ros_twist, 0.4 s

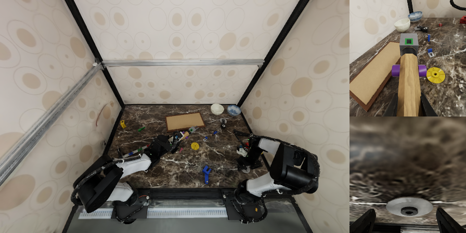R 148 -396 18, -29 -1 -96, 10 -99 -2, 82. L 297 31 138, 63 -68 -37, -77 -59 -24, 28. Camera -55 64 799, 63 -1 -77, -1 -100 0

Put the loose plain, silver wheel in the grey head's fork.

right_twist: {linear: {x: 0.001, y: 0.000, z: 0.001}, angular: {x: 0.00, y: 0.00, z: 0.00}}
right_gripper: {position: 0.082}
left_twist: {linear: {x: 0.000, y: 0.000, z: 0.000}, angular: {x: 0.00, y: 0.00, z: 0.00}}
left_gripper: {position: 0.000}
